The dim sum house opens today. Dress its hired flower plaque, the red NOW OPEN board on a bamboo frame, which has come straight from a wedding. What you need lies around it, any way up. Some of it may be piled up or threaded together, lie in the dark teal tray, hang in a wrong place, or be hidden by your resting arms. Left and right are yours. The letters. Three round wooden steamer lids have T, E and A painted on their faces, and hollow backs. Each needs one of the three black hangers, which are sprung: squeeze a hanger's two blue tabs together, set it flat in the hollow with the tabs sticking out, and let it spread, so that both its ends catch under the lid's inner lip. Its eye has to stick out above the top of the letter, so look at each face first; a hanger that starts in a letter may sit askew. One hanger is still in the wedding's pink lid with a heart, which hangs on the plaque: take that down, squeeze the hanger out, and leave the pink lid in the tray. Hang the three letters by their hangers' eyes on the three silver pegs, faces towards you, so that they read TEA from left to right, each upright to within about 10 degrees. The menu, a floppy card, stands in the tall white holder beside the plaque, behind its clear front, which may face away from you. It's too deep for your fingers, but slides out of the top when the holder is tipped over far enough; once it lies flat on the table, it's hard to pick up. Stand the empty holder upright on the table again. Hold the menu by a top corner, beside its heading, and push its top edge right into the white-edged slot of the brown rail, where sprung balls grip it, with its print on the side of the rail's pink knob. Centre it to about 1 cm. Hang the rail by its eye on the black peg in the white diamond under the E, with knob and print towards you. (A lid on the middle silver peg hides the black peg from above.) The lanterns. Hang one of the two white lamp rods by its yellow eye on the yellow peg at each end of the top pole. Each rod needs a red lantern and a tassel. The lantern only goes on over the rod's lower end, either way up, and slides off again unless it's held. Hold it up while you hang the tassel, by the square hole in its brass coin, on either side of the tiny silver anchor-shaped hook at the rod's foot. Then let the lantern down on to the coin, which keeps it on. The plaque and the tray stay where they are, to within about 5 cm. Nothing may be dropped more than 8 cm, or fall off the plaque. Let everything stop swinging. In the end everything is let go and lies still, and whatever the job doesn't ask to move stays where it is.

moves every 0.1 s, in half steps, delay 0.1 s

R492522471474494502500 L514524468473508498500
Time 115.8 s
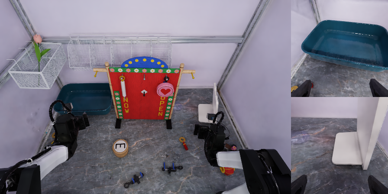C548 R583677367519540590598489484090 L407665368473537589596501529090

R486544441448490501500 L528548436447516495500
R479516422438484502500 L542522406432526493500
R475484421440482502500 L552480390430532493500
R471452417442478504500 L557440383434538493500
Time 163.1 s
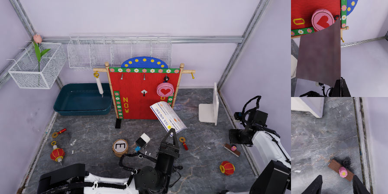C548 R613674345517593533598486490044 L526622324529479593503403477002

R495500434401486513500
R502512453419484511500
R508524471434486507500
R505534475458488506500
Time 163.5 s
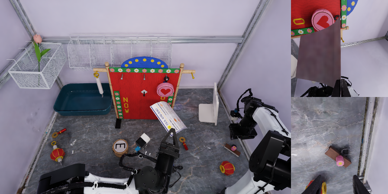C548 R616678345510599493599490501044 L526622324529479593503403477002

R501536480476492503500
R497520476486494502500
R495512475488496502500
R495508475486496502500
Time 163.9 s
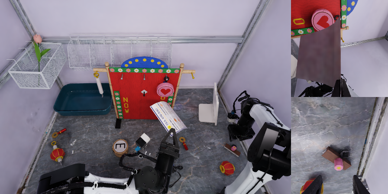C548 R616682345510599488600491504044 L526622324529479593503403477002

R495506475486498502500
R495504476488498502500
R495504476488498502500
R495504476488498502500
R495504476488498502500
R495504476488498502500
R493504479488498502500
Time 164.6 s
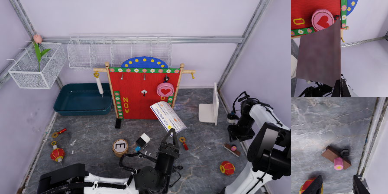C548 R616682344510599486599491504044 L526622324529479593503403477002

R494504485492498501500
R497504492
R497504496
hold
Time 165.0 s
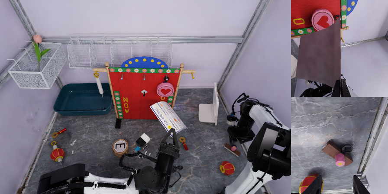C548 R616682342509598482599491505044 L526622324529479593503403477002

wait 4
R509516505504502499500
R515534508508502497500
R519546504508502497500
R518548502508502497500
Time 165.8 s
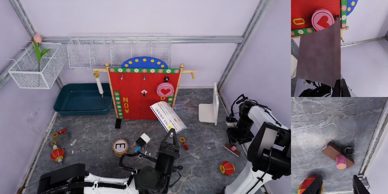C548 R615685341509598482599492506044 L526622324529479593503403477002

R519544504508502497500
R521540505508502497500
R519536504506502497500
R514532500504502499500
